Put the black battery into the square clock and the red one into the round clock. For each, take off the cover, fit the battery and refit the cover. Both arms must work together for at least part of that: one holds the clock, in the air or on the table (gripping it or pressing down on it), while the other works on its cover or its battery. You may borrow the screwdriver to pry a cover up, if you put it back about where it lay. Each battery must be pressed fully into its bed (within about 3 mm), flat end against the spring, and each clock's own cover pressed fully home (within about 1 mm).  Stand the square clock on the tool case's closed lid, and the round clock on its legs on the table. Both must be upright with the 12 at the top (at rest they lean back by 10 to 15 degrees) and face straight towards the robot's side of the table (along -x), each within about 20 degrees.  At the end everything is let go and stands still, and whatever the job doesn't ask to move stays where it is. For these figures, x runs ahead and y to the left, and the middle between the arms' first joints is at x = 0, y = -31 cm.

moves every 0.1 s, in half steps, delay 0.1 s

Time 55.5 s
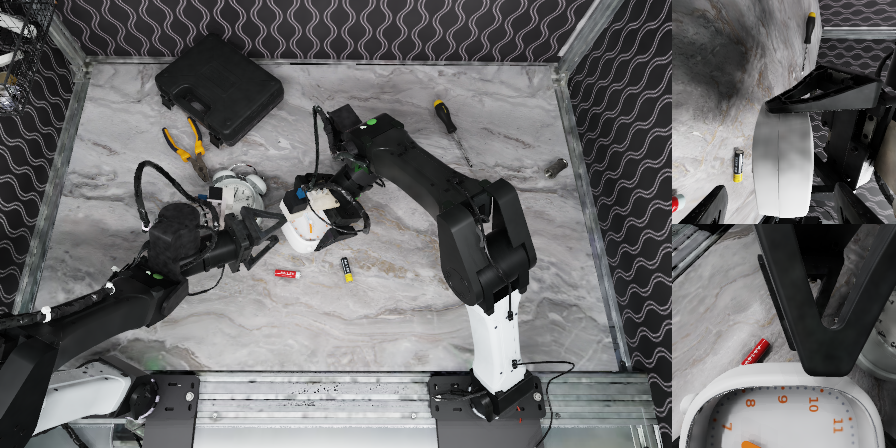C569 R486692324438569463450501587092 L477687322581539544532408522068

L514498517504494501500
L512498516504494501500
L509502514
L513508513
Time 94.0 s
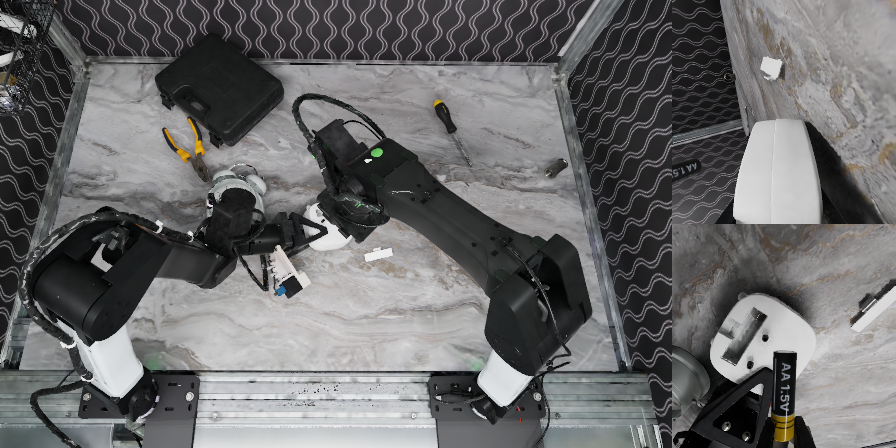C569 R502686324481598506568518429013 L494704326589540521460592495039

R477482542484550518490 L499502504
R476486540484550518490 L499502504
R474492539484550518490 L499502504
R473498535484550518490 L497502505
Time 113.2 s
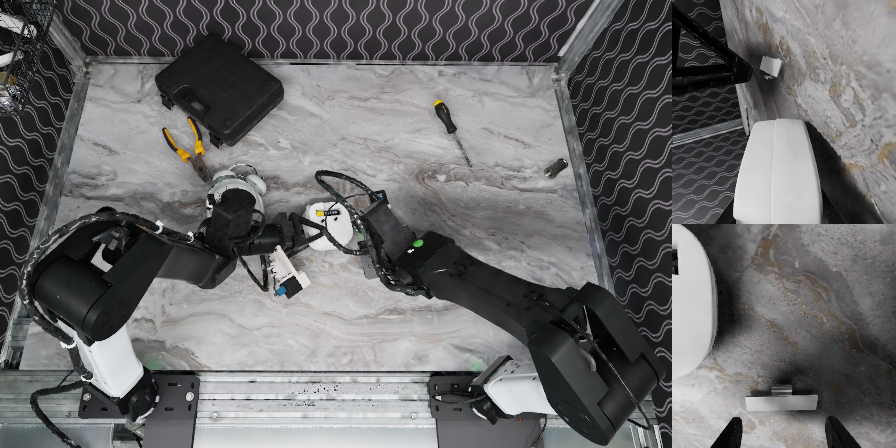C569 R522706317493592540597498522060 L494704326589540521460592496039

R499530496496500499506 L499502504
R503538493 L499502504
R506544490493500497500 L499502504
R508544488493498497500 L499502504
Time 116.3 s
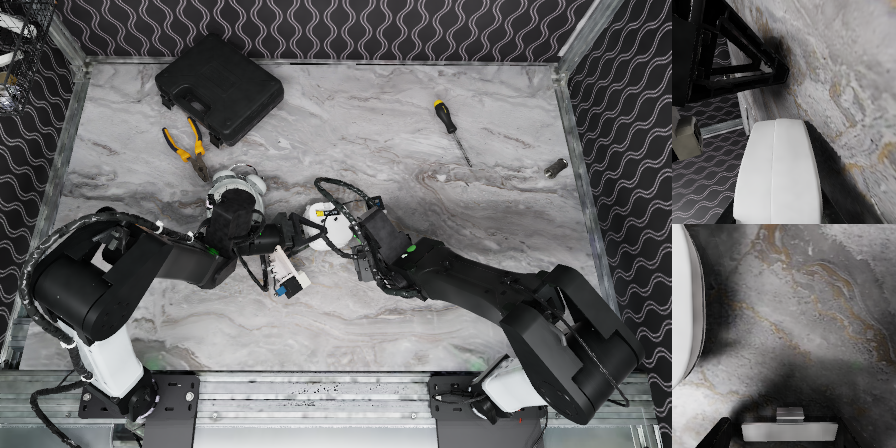C569 R521714318492591540597499523064 L494704326589540521460592496039

R507500494497500497490 L499502504
R507500494498500498490 L499502504
R505500495498500498490 L499502504
R505500495498500498495 L499502504
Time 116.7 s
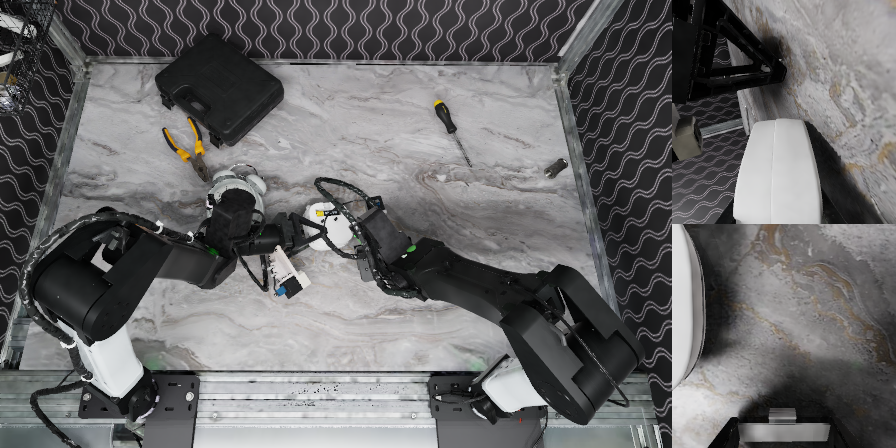C569 R521714318492591540597499523056 L494704326589540521460592496039

R505500495498500498495 L499502504
R505500495498500498495 L499502504
R505500495498500498505 L499502504
R505500495 L499502504
R505500495 L499502504
R505500495 L499502504
R505500495 L499502504
R505500495 L499502504
R505500495 L499502504
R505500497 L499502504
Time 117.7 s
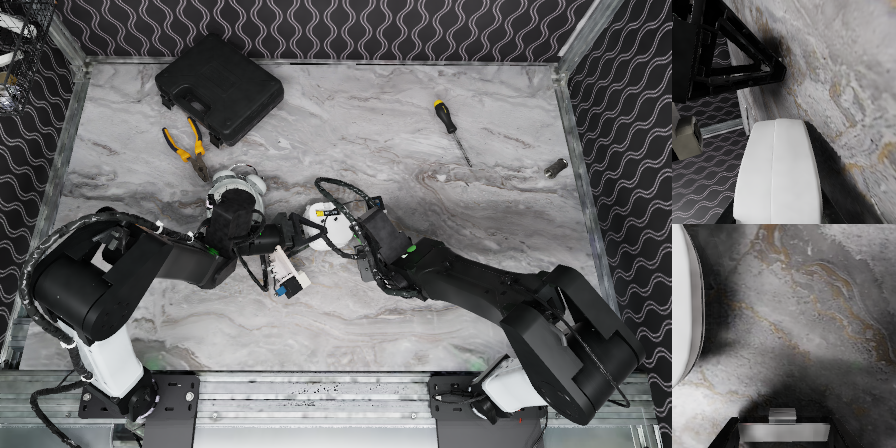C569 R522714318492591540597499523056 L494704326589540521460592496039

L499502504
L499502504
L499502504
L499502504
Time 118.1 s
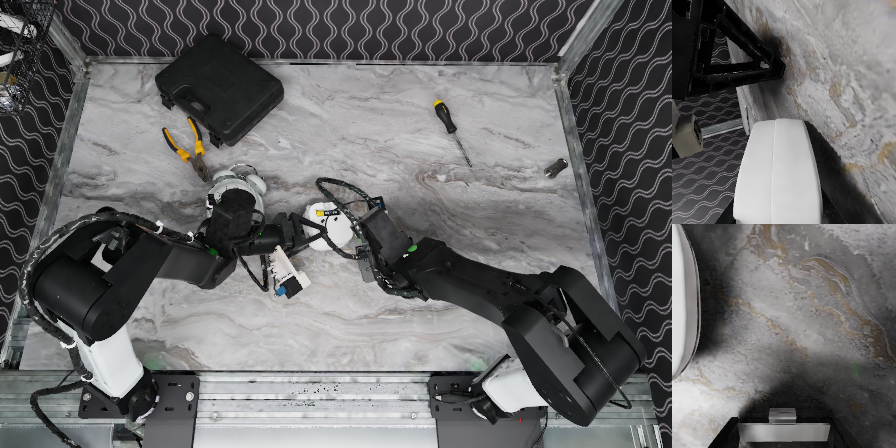C569 R522714317492592539597499523056 L494704326589540521460592496039

R500484500 L499502504
R500468500 L499502504
R495446505 L499502504
R484424520505500505500 L499502504
R469408538503498514500 L499502504
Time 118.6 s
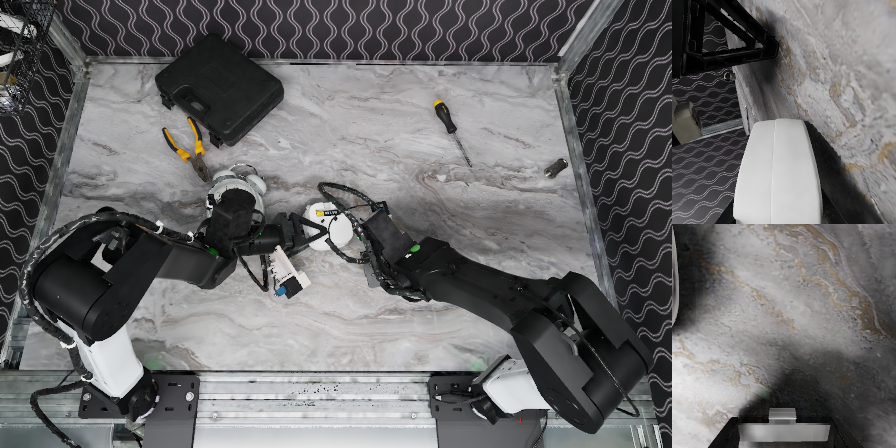C569 R526712313497595532597495523056 L494704326589540521460592496039

R459404548502498520500 L499502504
R455406553497498525500 L499502504
R452410550494496526500 L499502504
R443414558488494529500 L499502504
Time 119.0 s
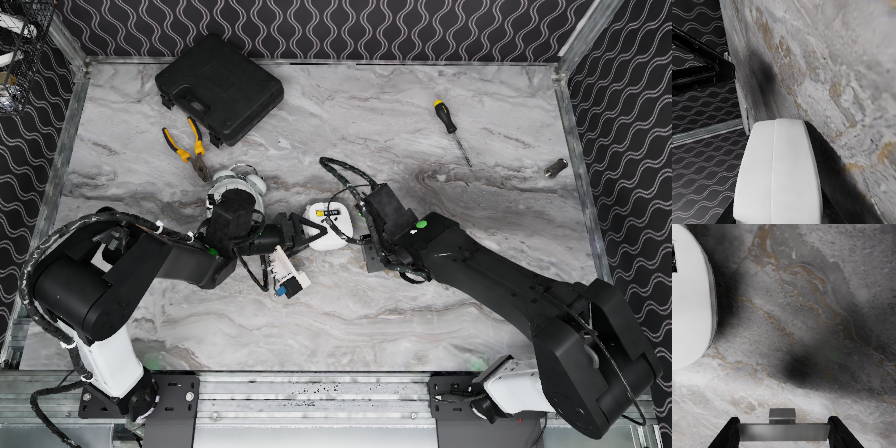C569 R523701317492596528597502522056 L494704326589540521460592496039

R434420564482492531500 L499502504
R425436568479490533500 L499502504
R419446567475490534500 L499502504
R433462548484490528500 L499502504
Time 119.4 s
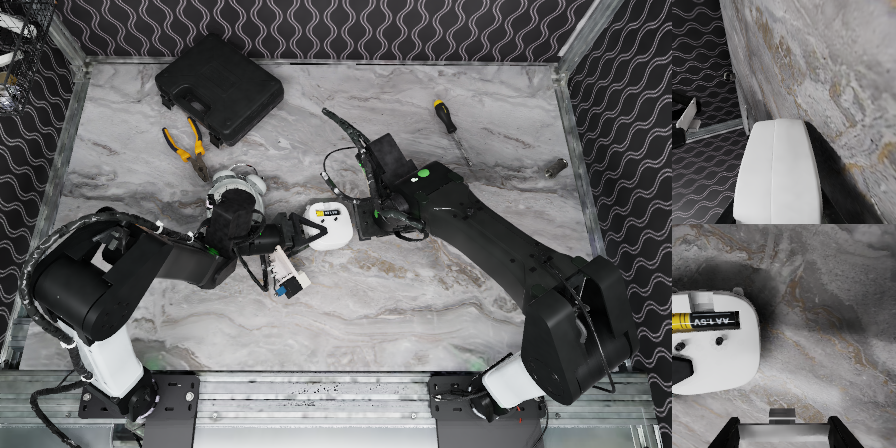C569 R516692326481597516596516522056 L494704326589540521460592496039

R433478542484490528500 L499502504
R436490537486492528500 L499502504
R432494546488492529500 L498502502
R443492546495494526500 L499502504
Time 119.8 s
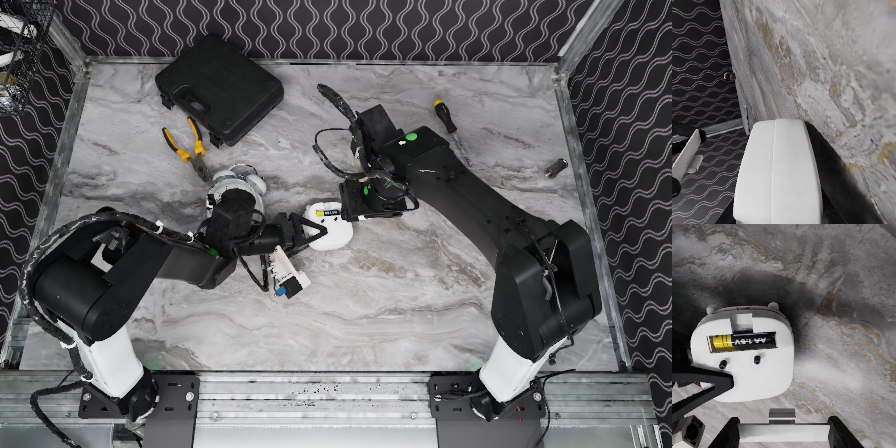C569 R510692331471596502594528521056 L494704326589540521460592496039

R449492536501496522500 L499502504
R452492533504496520500 L499502504
R455494537508496517500 L499502504
R455496539508498517500 L499502504
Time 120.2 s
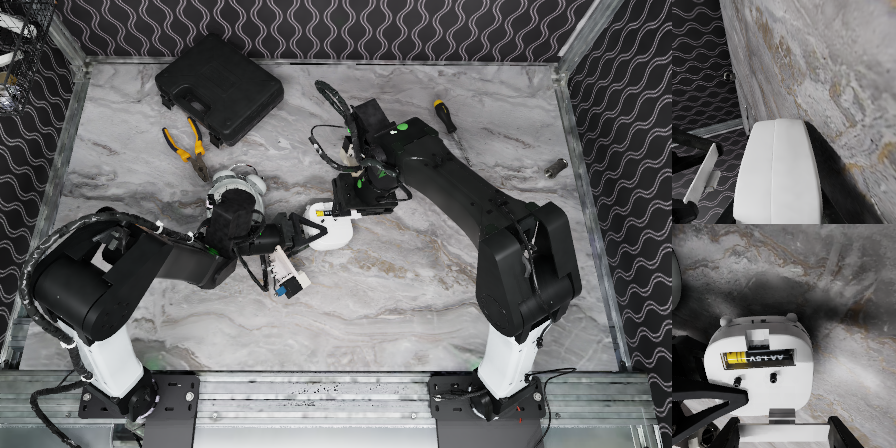C569 R506694332466594494592535519056 L494704326589540521460592496039

R457494538510498516500 L499502504
R459492538514498515500 L499502504
R458492540515498513500 L499502504
R458494542515500513500 L499502504
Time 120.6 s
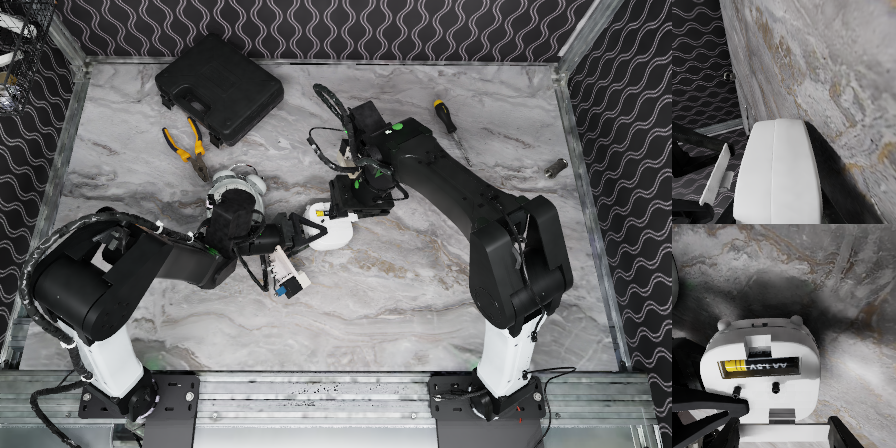C569 R505696332465593491591536518056 L494704326589540521460592496039

R462496541515500513500 L499502504
R462490539515500513500 L499502504
R463486537515500513500 L499502504
R465486536515500511500 L499502504
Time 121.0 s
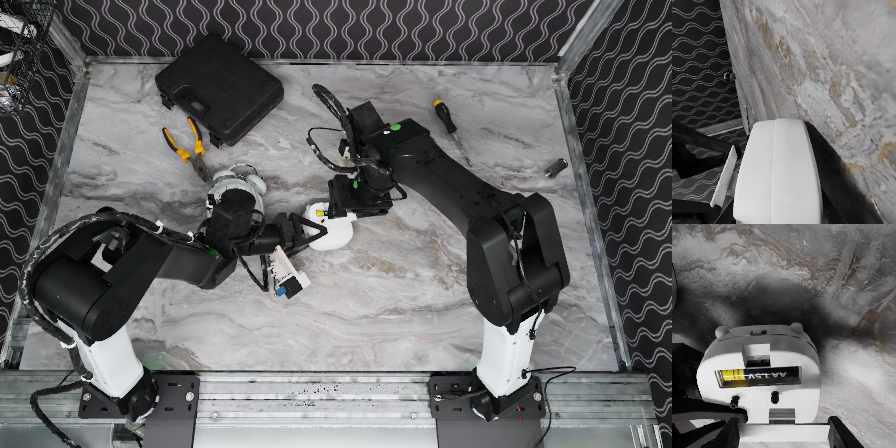C569 R504698332464593492591537518056 L494704326589540521460592496039

R465484535515500511500 L499502504
R467486534515500511500 L499502504
R468486530513500511500 L499502504
R474488522510498508500 L499502504
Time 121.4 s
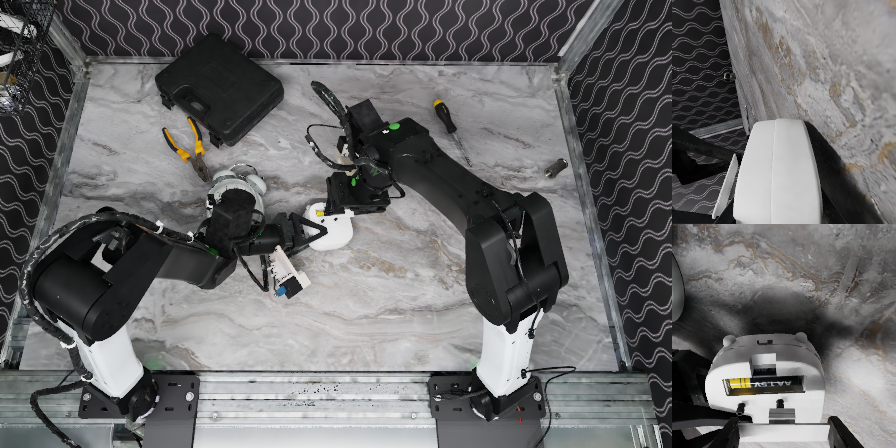C569 R502697334462592494591538519056 L494704326589540521460592496039

R485492514507498505500 L499502504
R494496508 L499502504
L499502504
L499502504
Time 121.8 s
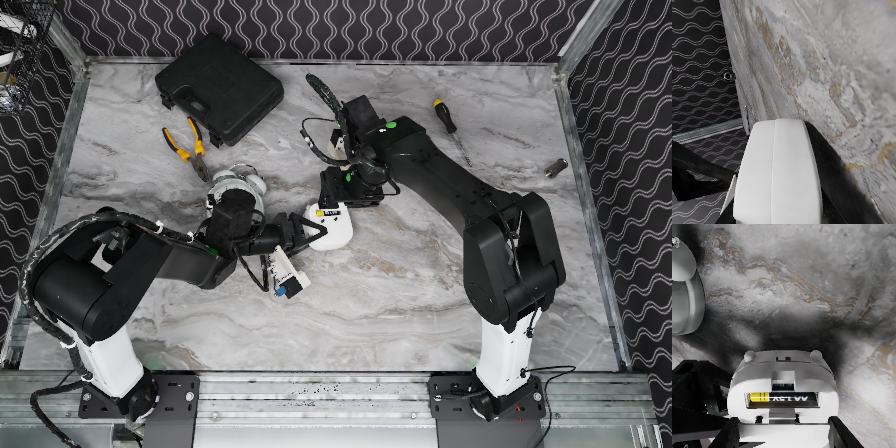C569 R500696337460591498589540521056 L494704326589540521460592496039

L499502504
L499502504
R499506496 L499502504
R497510495 L499502504
R494512493 L499502504
R494516493 L499502504
R496522493 L499502504
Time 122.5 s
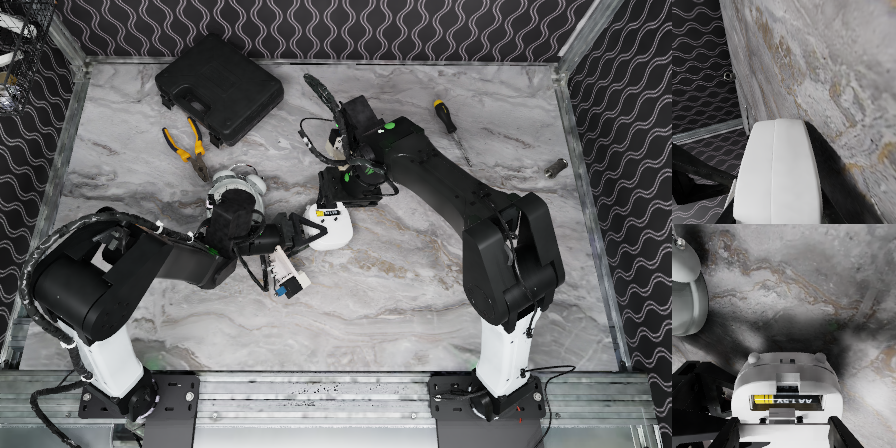C569 R499696337459591498589540522056 L494704326589540521460592496039

R500522492 L499502504
R504520491 L499502504
R506516490495502497500 L499502504
R506514490495502497500 L499502504
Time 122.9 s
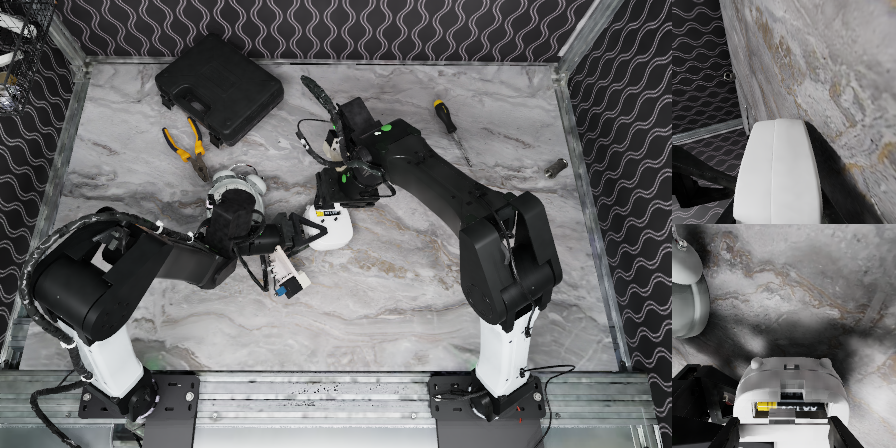C569 R498697337459591499589541522056 L494704326589540521460592496039

R506514490495500497500 L499502504
R506512492 L499502504
R505510493 L499502504
R503504495 L499502504
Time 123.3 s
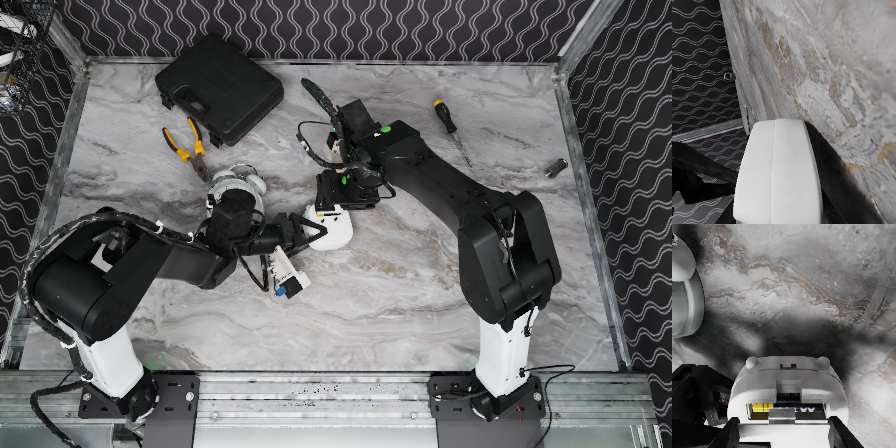C569 R498698336460591497589540521056 L494704326589540521460592496039

R503502497 L499502504
L499502504
L499502504
L499502504
L499502504
R502502498 L499502504
R501504496502498498500 L499502504
R501506496 L499502504
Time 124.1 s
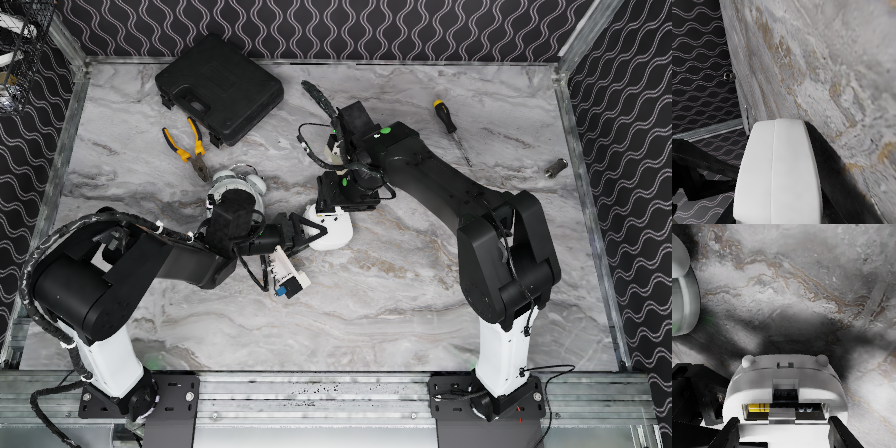C569 R498699336460592497589540521056 L494704326589540521460592496039

R500506498505498497500 L499502504
R497508497 L499502504
R497506497 L499502504
R496506493 L499502504
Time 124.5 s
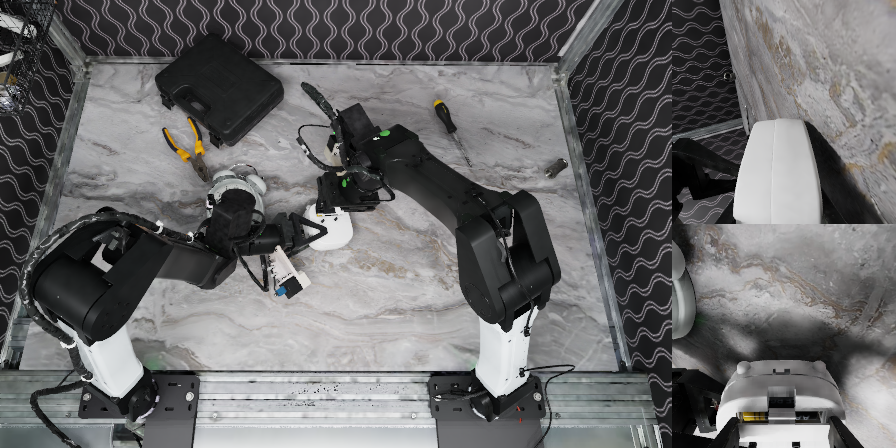C569 R498700337460592499589539522056 L494704326589540521460592496039

R496506493 L499502504
R499504494 L499502504
R499504494 L499502504
R498504492 L498502502
R498504492 L499502504
R498504492 L499502504
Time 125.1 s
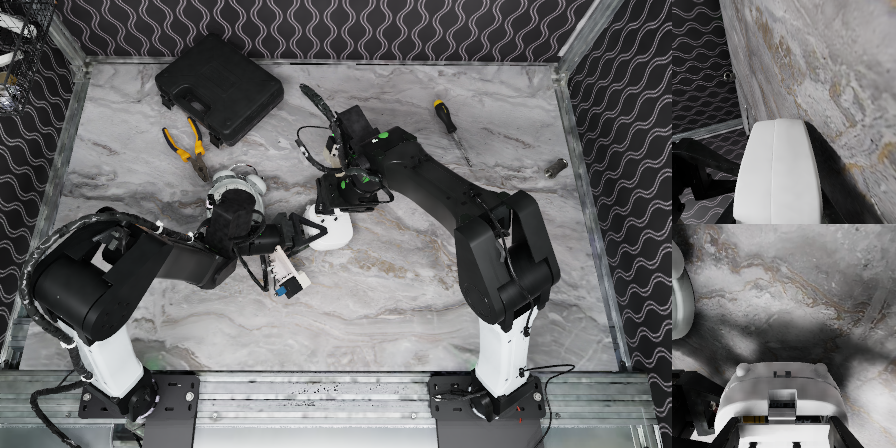C569 R498701336460592499589539523056 L494704326589540521460592496039

R499502494 L499502504
R499502494 L499502504
R499502494 L499502504
R499502494 L498502502
R499502494 L499502504
R499502494 L499502504
R499502494 L499502504
R499502494 L499502504
R499502494 L499502504
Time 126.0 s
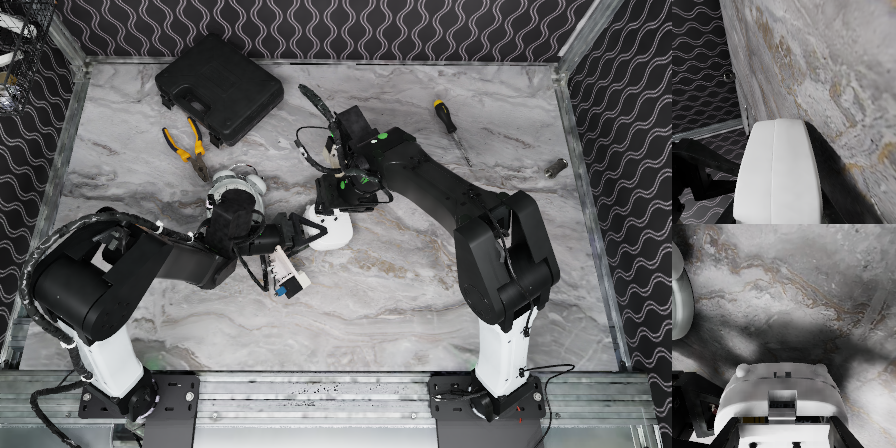C569 R498701336461592500590538523056 L494704326589540521460592496039

R499502494 L499502504
R499502494498500500514 L499502504
R501502494498500500510 L499502504
R499502494496498501506 L499502504
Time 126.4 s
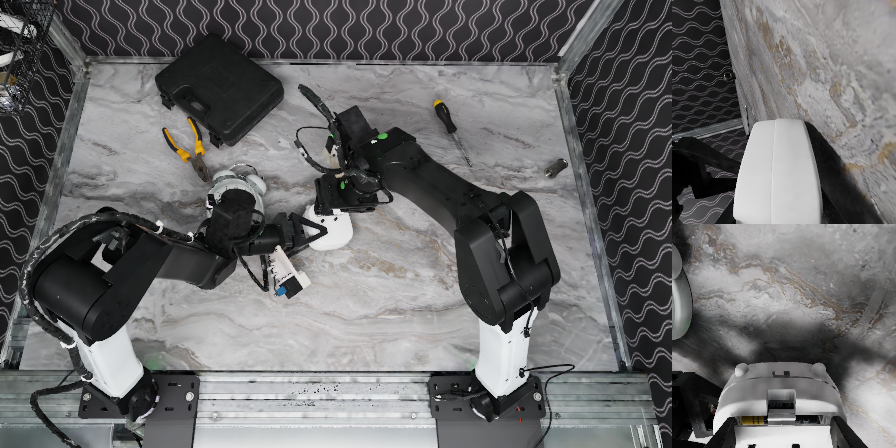C569 R498701336462592500590537523063 L494704326589540521460592496039

R497502497 L499502504
R497502497 L499502504
R497500497 L499502504
R500492498 L499502504
R504484499 L499502504
R507476505 L499502504
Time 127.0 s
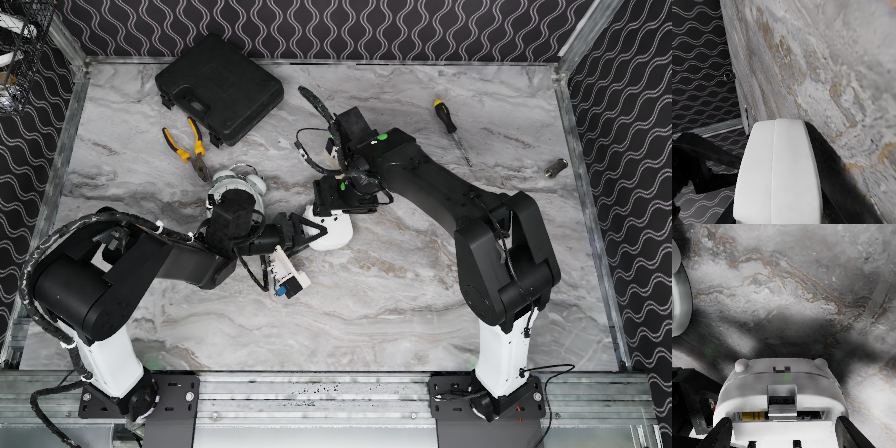C569 R498701335462592498590538523066 L494704326589540521460592496039

R512470516 L499502504
R510470525507504503500 L499502504
R508472525509504502500 L499502504
R508476527509504504500 L499502504
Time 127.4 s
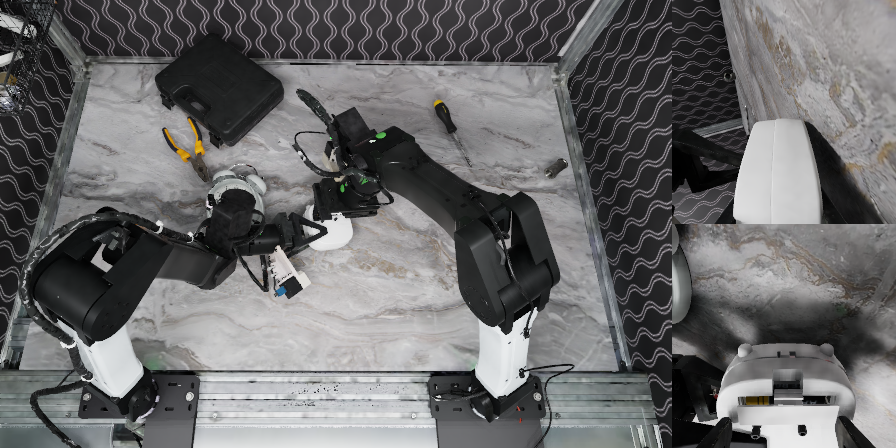C569 R498700333462593495590538523066 L494704326589540521460592496039

R508476527509504504500 L499502504
R508476527509504504500 L499502504
R508476527509504504500 L499502504
R508476527509504504500 L499502504
R505476523509502504500 L499502504
R503478522509502504500 L499502504
R502482516507502503500 L499502504
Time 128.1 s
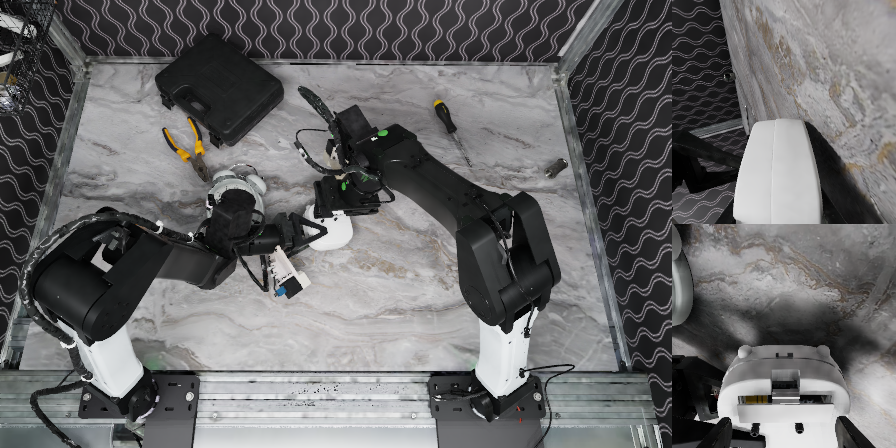C569 R499699334462592495590538523066 L494704326589540521460592496039

R498486511 L499502504
R497488507 L499502504
R499492504 L499502504
L499502504
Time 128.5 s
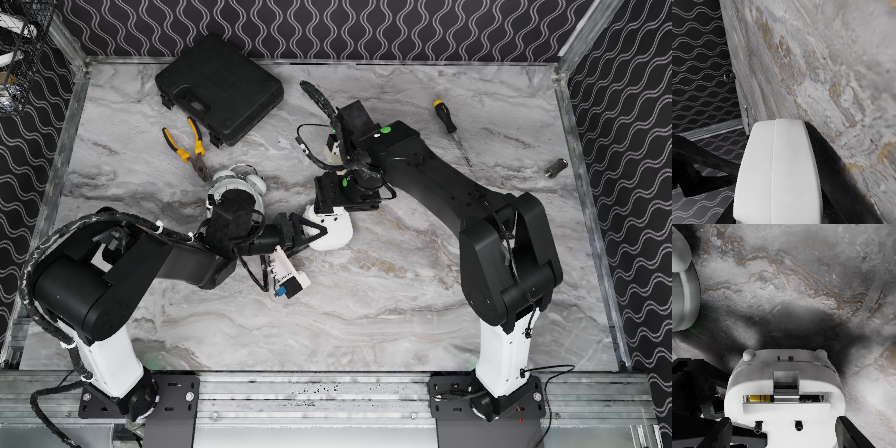C569 R499697335461592497589538523066 L494704326589540521460592496039

L499502504
L499502504
L499502504
L499502504
L499502504
L499502504
L499502504
R500506500498502498464 L499502504
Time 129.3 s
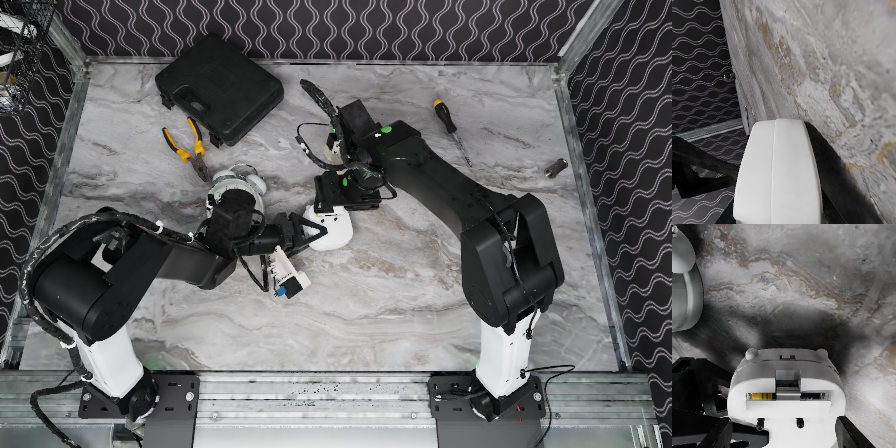C569 R499697335461592498589539524066 L494704326589540521460592496039

R500508500498502498464 L499502504
R498510500496504499481 L499502504
R498516502496504499500 L499502504
R496520501 L499502504
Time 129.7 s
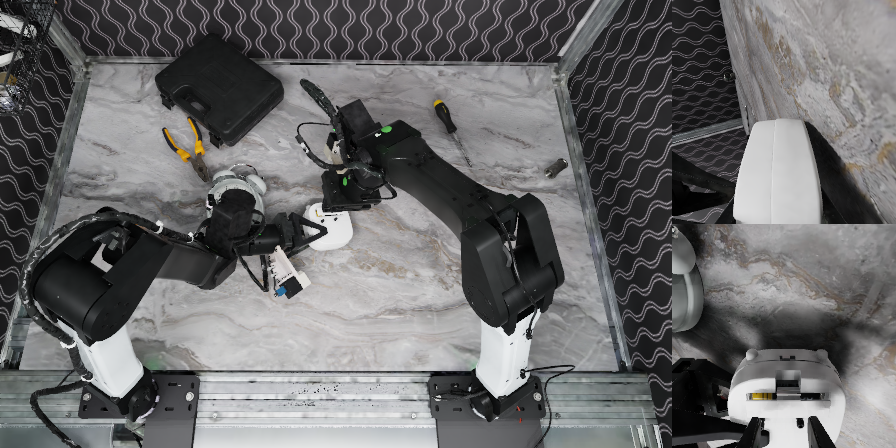C569 R499697336461592498589539523031 L494704326589540521460592496039

R494526499 L499502504
R494528499 L499502504
R494532499 L499502504
R494538499 L499502504
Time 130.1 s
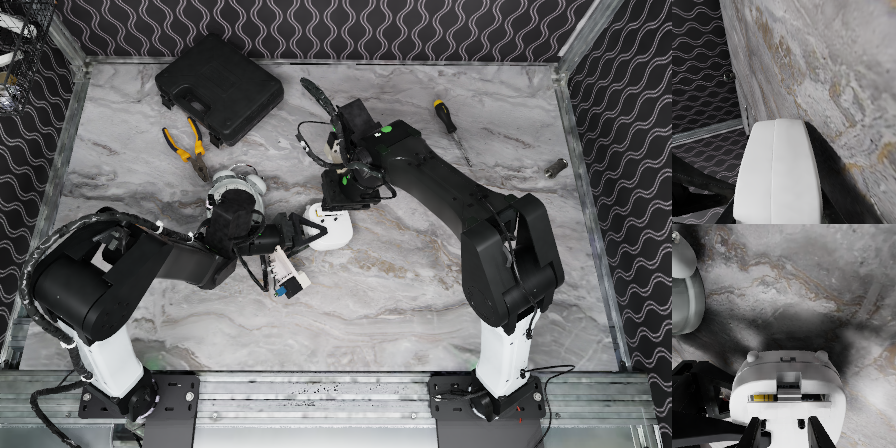C569 R498697336460592498589539522031 L494704326589540521460592496039

R493538497493500497500 L499502504
R495540495493500497500 L499502504
R497538495493500497500 L499502504
R497536495493500497500 L499502504
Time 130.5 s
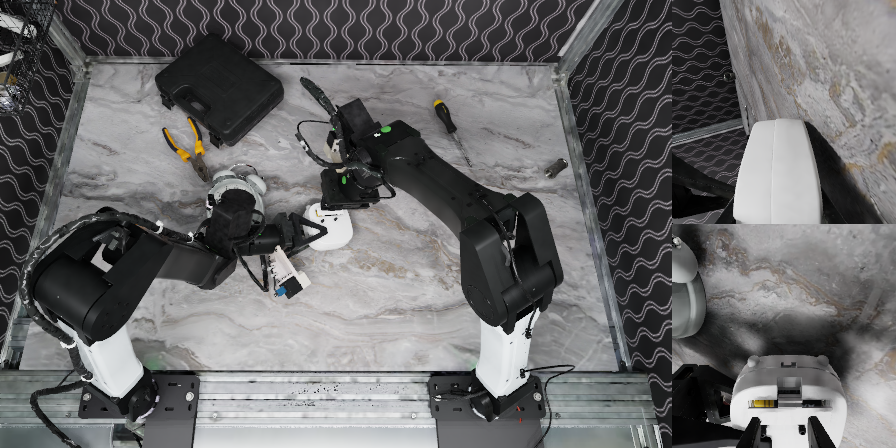C569 R498697337460592499589539522031 L494704326589540521460592496039

R496536493493500497500 L499502504
R498536492493500495500 L499502504
R498532490493500497500 L499502504
R500522490493500497500 L499502504
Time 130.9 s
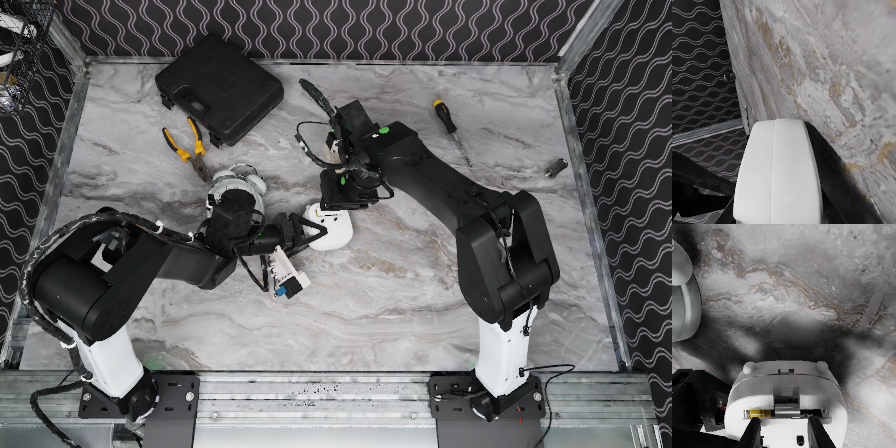C569 R498699337460592499590539521031 L494704326589540521460592496039

R500514490 L499502504
R500510492 L499502504
R498504492 L499502504
R498504492 L499502504
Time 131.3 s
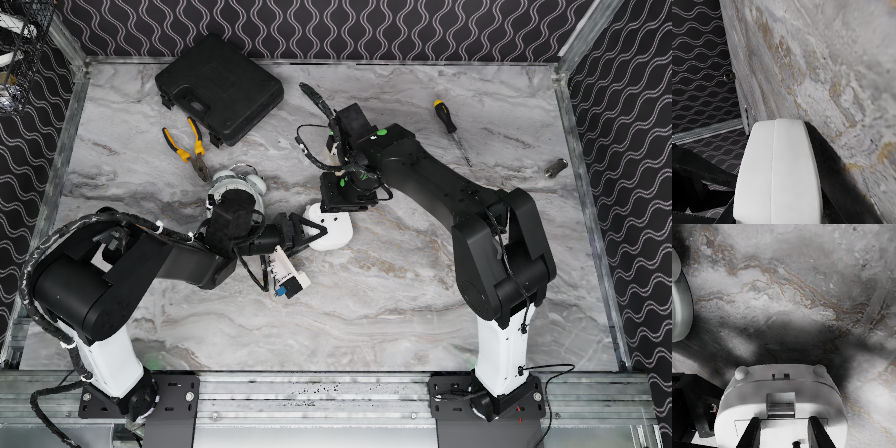C569 R498701337461592498590539521031 L494704326589540522460592496039

R501504494 L499502504
R499504494 L499502504
R499504494 L499502504
R499502496 L499502504
R499502496 L499502504
R499502496 L499502504
R499502496 L499502504
R499502496 L499502504
R499502496 L499502504
R499502496 L499502504
R499502496 L499502504
R499502496 L499502504
R503492497 L499502504
R510480498 L499502504
R514468497 L499502504
R518458498 L499502504
R511438495506502507500 L499502504
R503416495511506512500 L499502504
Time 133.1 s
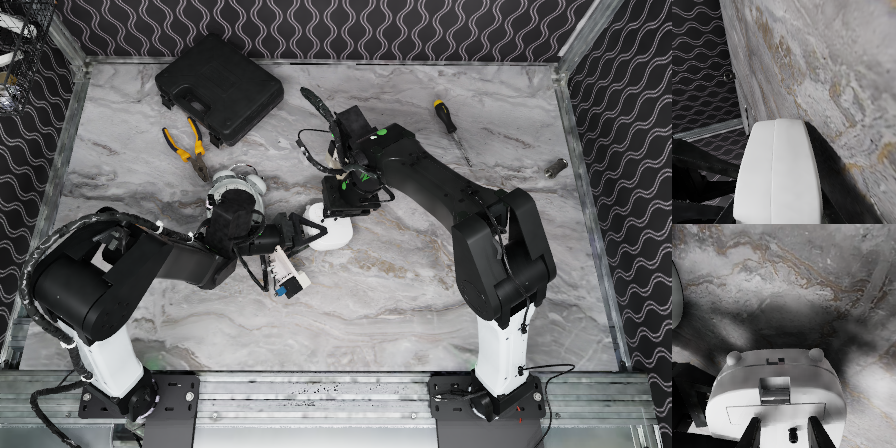C569 R499701334463593492591538519031 L494704326589540522460592496039

R493408487513512524500 L499502504
R487404480517518531500 L499502504
R479412478518520537500 L499502504
R472422486518522537500 L499502504
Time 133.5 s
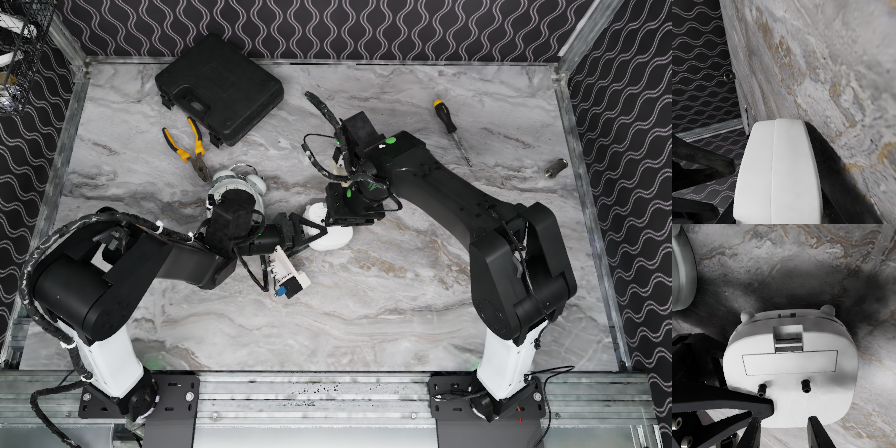C569 R500696326458591492589542514031 L494704326589540522460592496039

R466426493521524538500 L499502504
R463426492521524538500 L499502504
R461426492523524538500 L499502504
R459424493523524540500 L499502504
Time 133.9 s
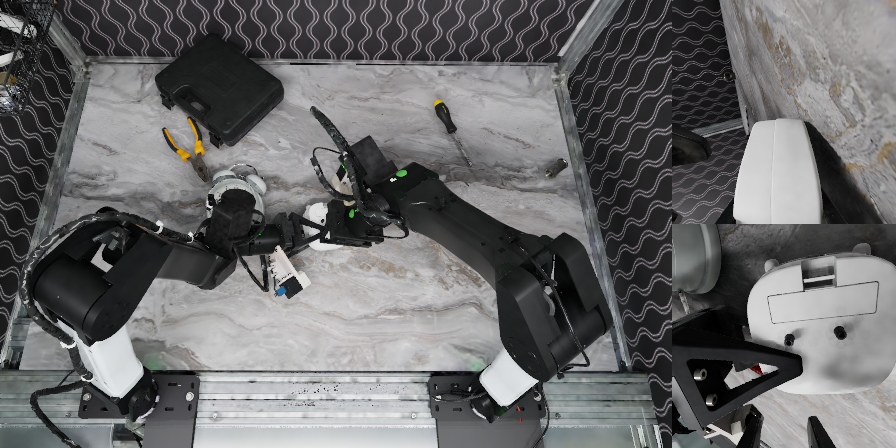C569 R497694317448586496585552506031 L494704326589540522460592496039

R460424495523524540500 L499502504
R459424493523524538500 L499502504
R457424491523524540500 L499502504
R457424489523526540500 L499502504
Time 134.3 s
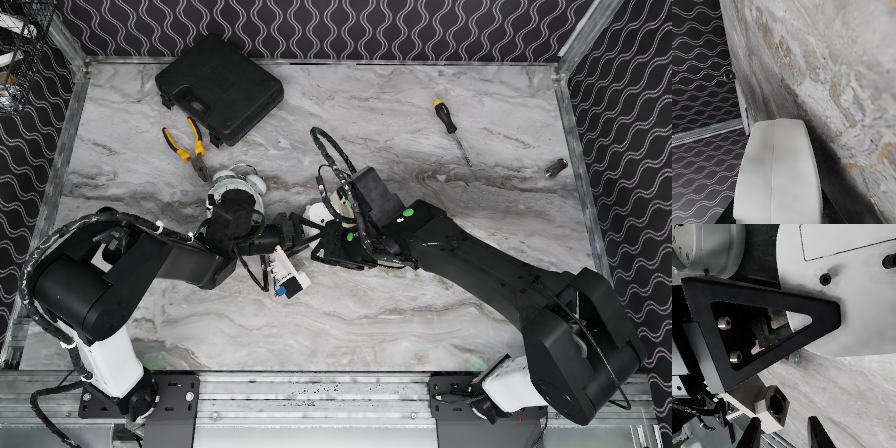C569 R492691307438579502579562499031 L494704326589540522460592496039

R459428493523528540500 L499502504
R458426497525530539500 L499502504
R460426505525530539500 L499502504
R463426510525528537500 L499502504
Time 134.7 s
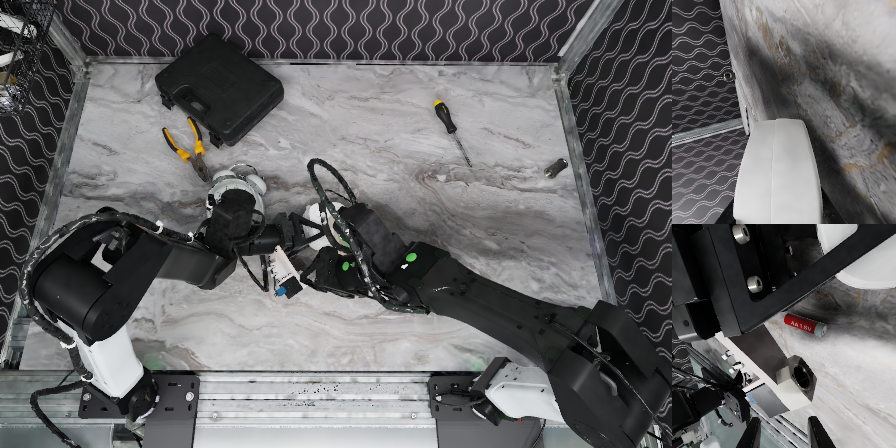C569 R488691298432573507573568495031 L494704326589540522460592496039

R471426527524526534500 L499502504
R474426530523524532500 L499502504
R476428530521522530500 L499502504
R477430524521520530500 L499502504
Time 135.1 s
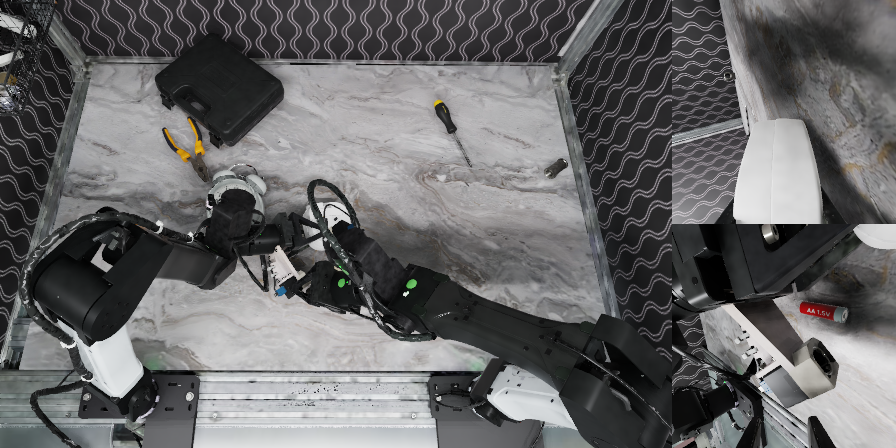C569 R485690294428568512567573492031 L494704326589540522460592496039

R481430527520518526500 L499502504
R484430528520518526500 L499502504
R484430530522518526500 L499502504
R483434524520516526500 L499502504
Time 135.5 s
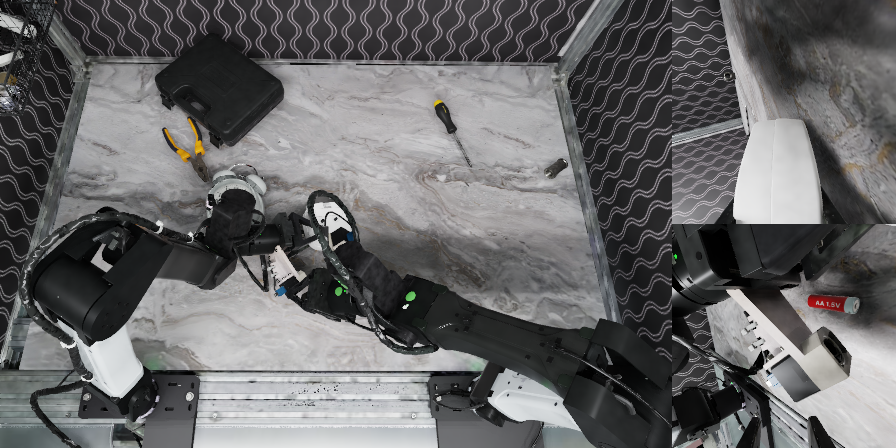C569 R483690292426565516565576490031 L494704326589540522460592496039

R483434524520516526500 L499502504
R484432528520516526500 L499502504
R487430534520514524500 L499502504
R490430537520514524500 L499502504
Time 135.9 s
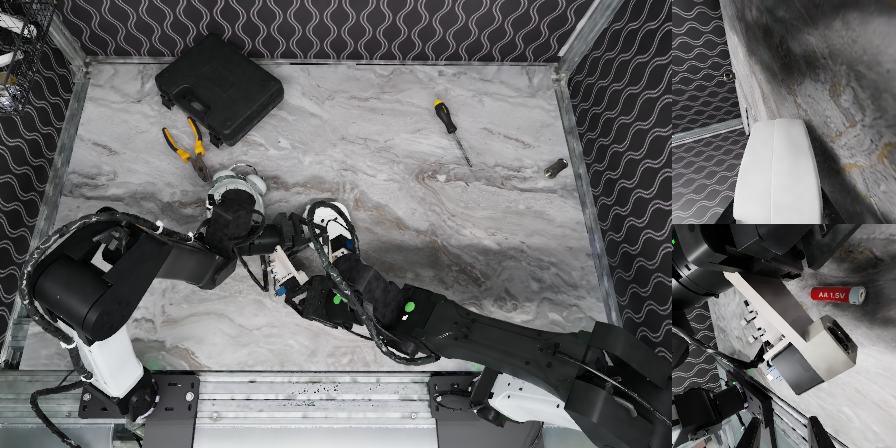C569 R482691289425564518563577489031 L494704326589540522460592496039

R490430539519512522500 L499502504
R492432537519512520500 L499502504
R491434535519510520500 L499502504
R493440532517510519500 L499502504
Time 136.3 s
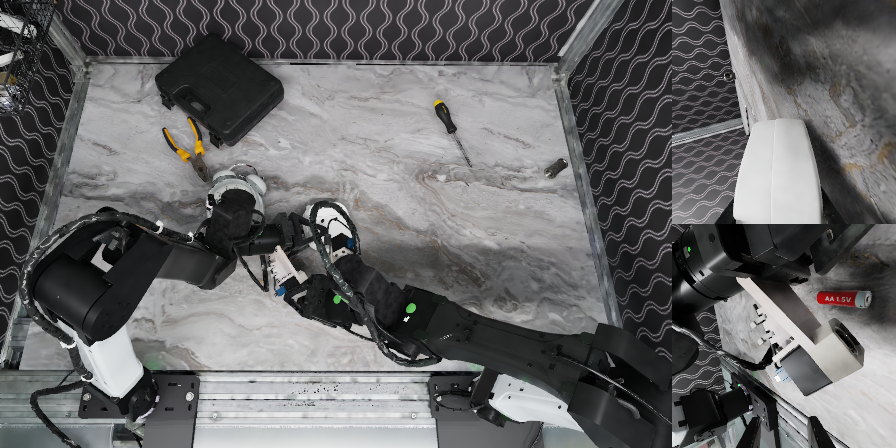C569 R481688290423561521560579490031 L494704326589540522460592496039

R493460524511506514500 L499502504
R498480517506504507500 L499502504
R498492511 L499502504
R499496504 L499502504
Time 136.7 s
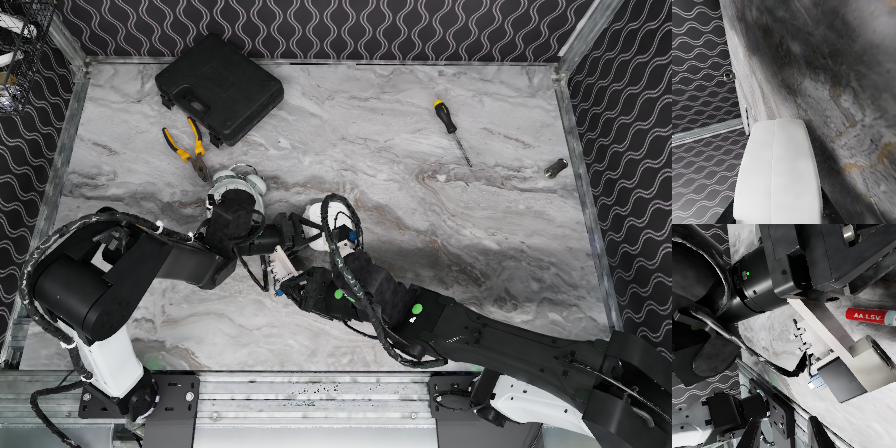C569 R480682293420554526554584493031 L494704326589540522460592496039

L499502504
L499502504
L499502504
R493498489501502504500 L499502504
R487498478500506508500 L499502504
R483500469501510514500 L499502504
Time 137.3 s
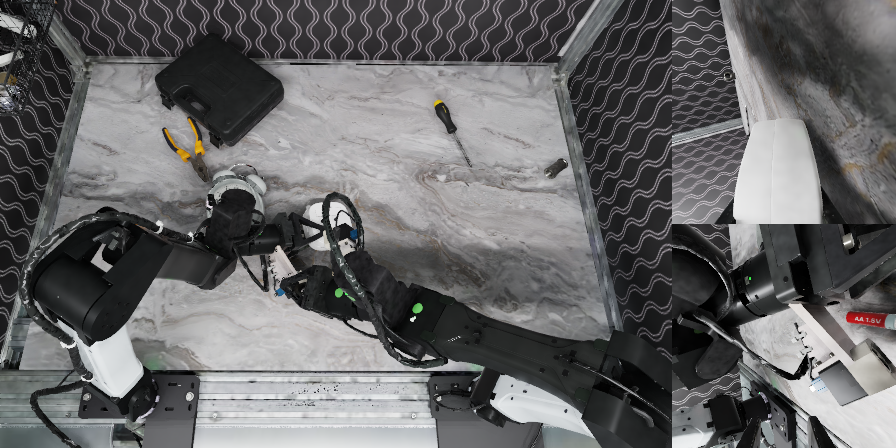C569 R480682294420553528553584493031 L494704326589540522460592496039

R485508458499510515500 L499502504
R487512460500514516500 L499482506
R486506464500516518500 L500464510
R484506467501518522500 L503442524498498498490
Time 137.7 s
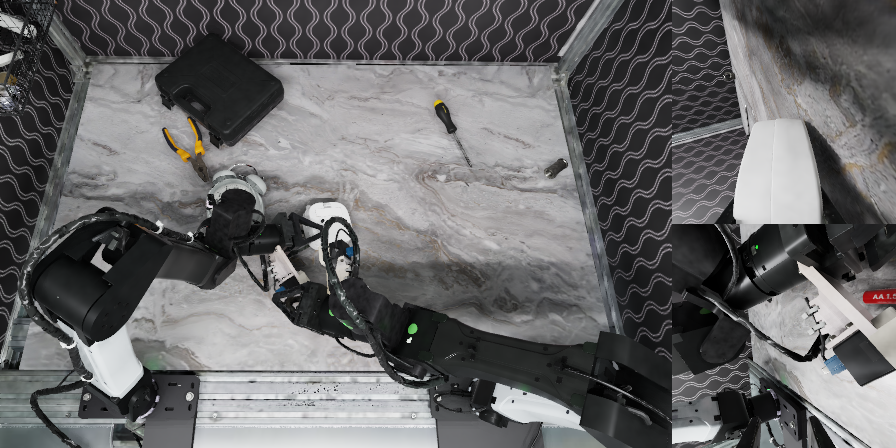C569 R477682287417547531547588492031 L494704326589541522459591495039

R485512469501520522500 L508420535497498495490
R488520472499522523500 L514402552488494484490
R488518474499524525500 L517386568482490473490
R491520477502522526500 L522372581477488462490
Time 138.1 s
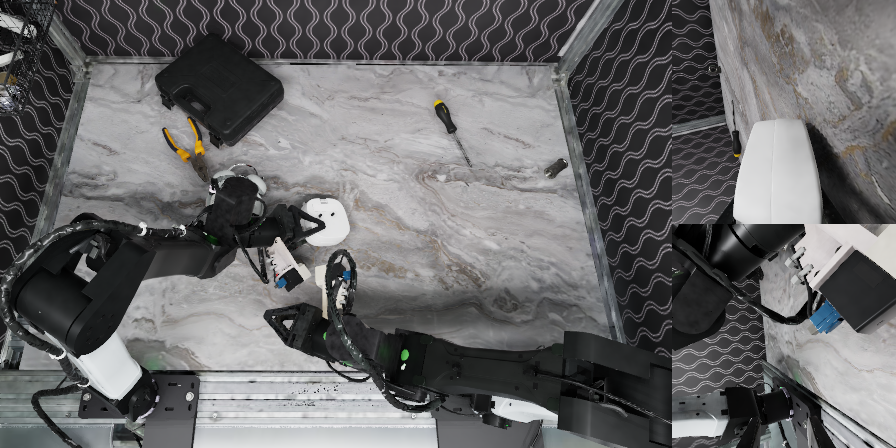C569 R473684281415538537537592490031 L492703329585548521454587483039

R491526479501520524500 L528360588478488456490
R498516490500516518500 L536366568492496457490
R502504498501512514500 L541370546507506457490
R506492501501508512500 L544360552510508453490
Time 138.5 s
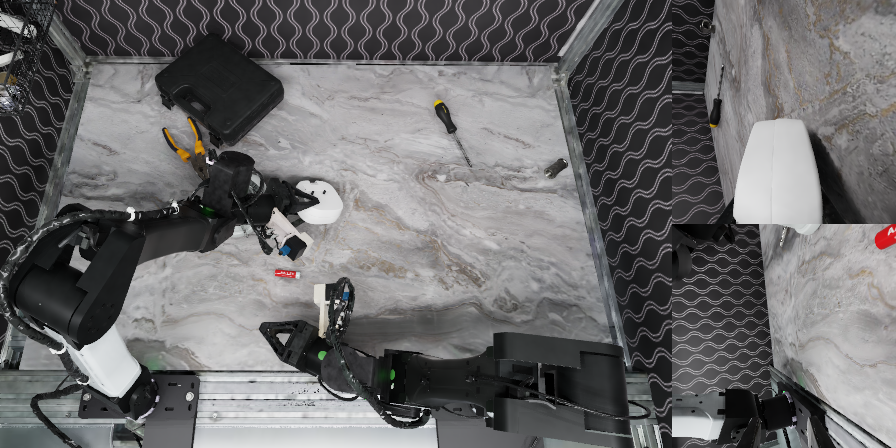C569 R471688278415530543528595489031 L490701338582552524461581457039

R508504498 L544362550516512453490
R509518494 L545364543521514456490
R510526492499500494500 L543350554518512453490
R508524492498500492500 L545352547523514454490
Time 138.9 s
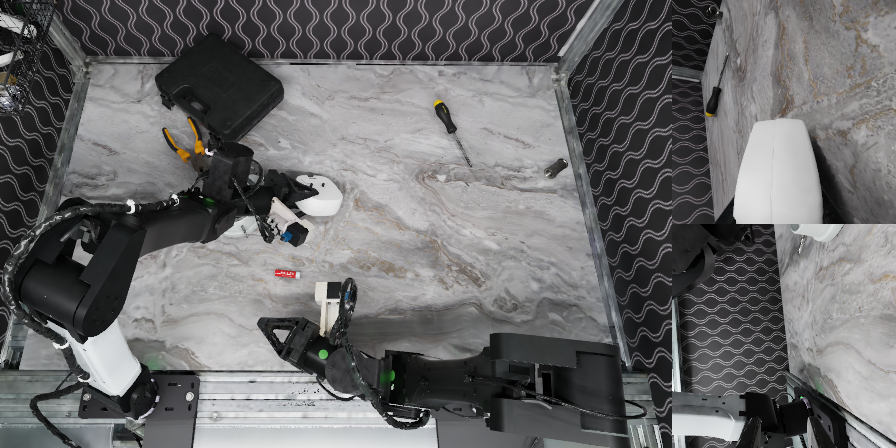C569 R471685279415525546522597489031 L490700342583551523467578447039

R505516495 L545354543527516457490
R502506498 L543358529534520460490
R502506500 L546360523538522461490
R502506498 L546358524540522460490
